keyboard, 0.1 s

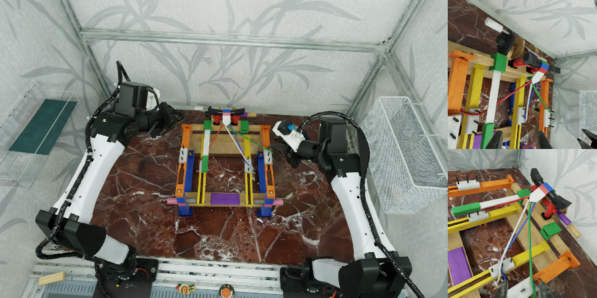R 162 654 477, -70 45 56, 53 -21 82, 24. L -136 617 541, 56 59 58, 68 -72 8, 28. Camera 967, 0 82 57, 100 0 0

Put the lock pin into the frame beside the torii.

R> d1 f5 s12 k1 e1 j2 x1 L> a1 s7 i2 e2 j2
